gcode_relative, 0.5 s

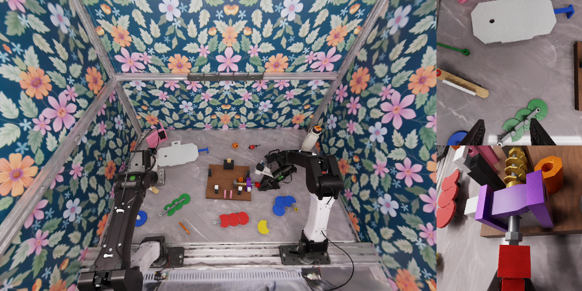R 294 -161 35, -30 73 -61, 87 -5 -48, 15. L 270 315 212, 57 1 -82, 1 -100 0, 45. Camera -119 62 883, 64 -1 -77, -1 -100 0

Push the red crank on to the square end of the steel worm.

T1 G91 G1 X2.4 Y12.5 Z5.3 A1.8 B-0.6 C-0.1 S0.0
T2 G91 G1 X0.0 Y0.0 Z0.0 A0.0 B0.0 C0.0 S45.3
